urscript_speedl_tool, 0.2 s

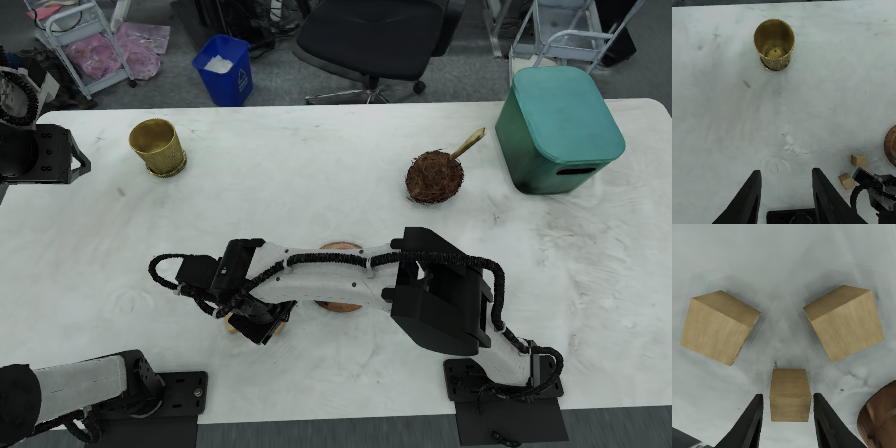R -113 696 167, 1 100 -1, 57 0 82, 40. L -367 430 317, 1 89 46, 100 -1 0, 39. Camera 728, 1 89 47, 100 -1 0

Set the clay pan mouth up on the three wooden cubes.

speedl(in_tool([0.000, -0.001, -0.139, 0.00, 0.00, 0.00]), a=5) # right
rq_move(146) # right
speedl(in_tool([0.000, 0.000, 0.000, 0.00, 0.00, 0.00]), a=5) # left
rq_move(147) # left
